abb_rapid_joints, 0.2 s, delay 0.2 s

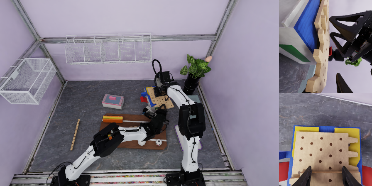R joints 10 120 99 -36 -3 -5, 528 -205 104, 54 15 -83, 25 -97 -1, 52. L joints -62 145 102 33 -41 -95, 403 -222 99, 92 -36 -14, 13 -7 99, 30. Camera -118 -63 881, 64 -1 -77, -2 -100 -1
T_ROB_R: MoveAbsJ [10.2,119.7,99.4,-35.6,-2.7,-4.5], vmax, fine, tool0;
T_ROB_R: g_MoveTo 51.7;
T_ROB_L: MoveAbsJ [-62.5,145.1,102.2,33.0,-40.8,-95.4], vmax, fine, tool0;
T_ROB_L: g_MoveTo 30.4;

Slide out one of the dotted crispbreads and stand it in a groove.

T_ROB_R: g_MoveTo 50.9;
T_ROB_L: MoveAbsJ [-62.2,146.0,103.2,31.7,-39.3,-95.1], vmax, fine, tool0;
T_ROB_L: g_MoveTo 30.0;
